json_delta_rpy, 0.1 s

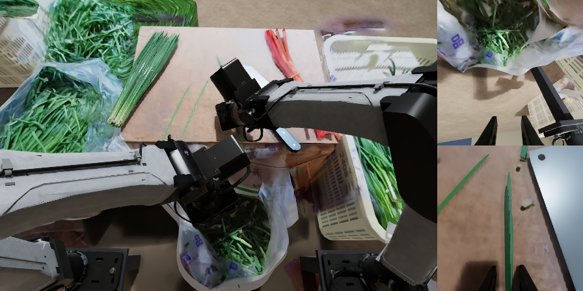R 381 -24 14, 50 15 -85, 30 -95 0, 26. L 109 -4 17, -24 -35 -91, 50 -84 19, 28. Camera 40 11 561, 41 0 -91, 1 -100 0

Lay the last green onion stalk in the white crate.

{}
